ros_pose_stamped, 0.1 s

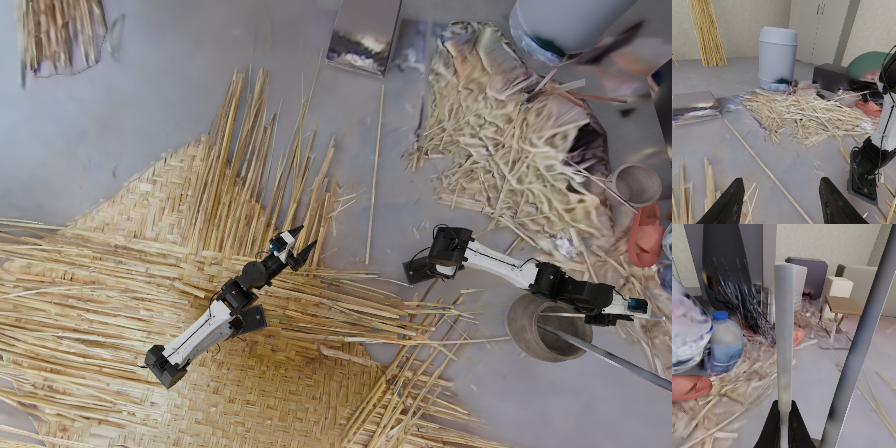R -256 -697 485, -59 -79 -15, -81 58 8, 7. L 175 31 437, 44 -89 -9, -89 -45 10, 54. Camera 2 -7 1480, 17 -5 -98, -27 -96 0
right_pose: {position: {x: -0.2557, y: -0.6975, z: 0.4852}, orientation: {x: 0.369, y: -0.664, z: 0.268, w: 0.592}}
right_gripper: {position: 0.0070}
left_pose: {position: {x: 0.1753, y: 0.0308, z: 0.4366}, orientation: {x: 0.647, y: -0.357, z: 0.552, w: 0.386}}
left_gripper: {position: 0.0543}

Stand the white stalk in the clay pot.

right_pose: {position: {x: -0.2756, y: -0.6994, z: 0.4599}, orientation: {x: 0.334, y: -0.678, z: 0.266, w: 0.598}}
right_gripper: {position: 0.0000}
left_pose: {position: {x: 0.1751, y: 0.0307, z: 0.4363}, orientation: {x: 0.647, y: -0.358, z: 0.552, w: 0.386}}
left_gripper: {position: 0.0545}
